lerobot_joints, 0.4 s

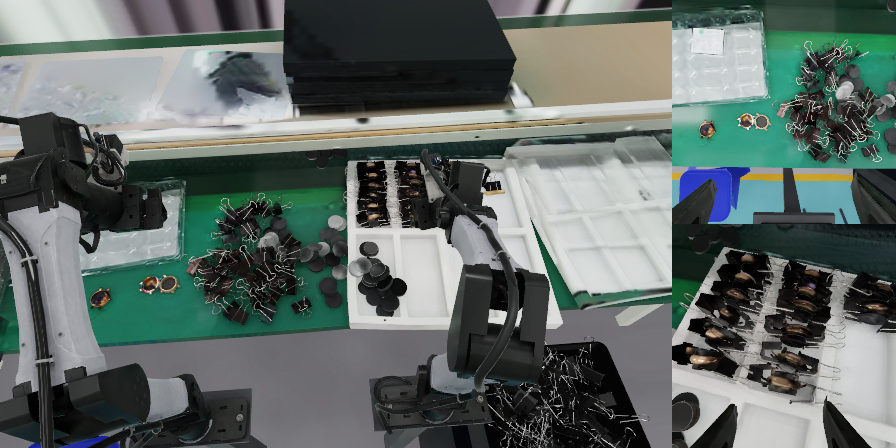R joints -13 84 51 -15 -15 -18, 388 -271 137, 69 11 -71, 18 -98 2, 56. L joints 13 77 99 -85 7 11, 273 274 319, 46 -2 -89, 1 -100 3, 92. Camera -143 -45 877, 56 -3 -83, -7 -100 -2
{"right_j1.pos": -12.7, "right_j2.pos": 83.9, "right_j3.pos": 50.6, "right_j4.pos": -15.0, "right_j5.pos": -15.0, "right_j6.pos": -17.5, "right_grip.pos": 61, "left_j1.pos": 13.3, "left_j2.pos": 77.4, "left_j3.pos": 98.9, "left_j4.pos": -85.4, "left_j5.pos": 7.5, "left_j6.pos": 10.8, "left_grip.pos": 100}

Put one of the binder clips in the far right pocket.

{"right_j1.pos": 1.1, "right_j2.pos": 78.4, "right_j3.pos": 48.0, "right_j4.pos": -20.6, "right_j5.pos": -4.9, "right_j6.pos": -8.6, "right_grip.pos": 61, "left_j1.pos": 13.3, "left_j2.pos": 77.4, "left_j3.pos": 98.9, "left_j4.pos": -85.4, "left_j5.pos": 7.5, "left_j6.pos": 10.8, "left_grip.pos": 100}
